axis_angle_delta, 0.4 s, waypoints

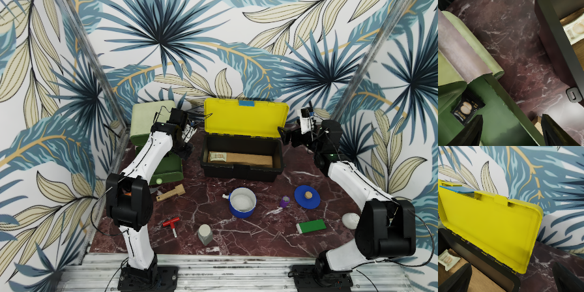R 486 -229 277, 88 41 -25, 42 -91 0, 89. L 446 213 168, 38 -1 -92, -51 -84 -20, 63. Camera -102 68 904, 61 -2 -79, -1 -100 1

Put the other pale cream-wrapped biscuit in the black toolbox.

right position: 0.0 0.0 0.0; rotation: 0.06 -0.97 0.23 0.1
left position: -3.5 10.0 2.5; rotation: -0.10 0.04 0.99 33.5; gripper: 6.3
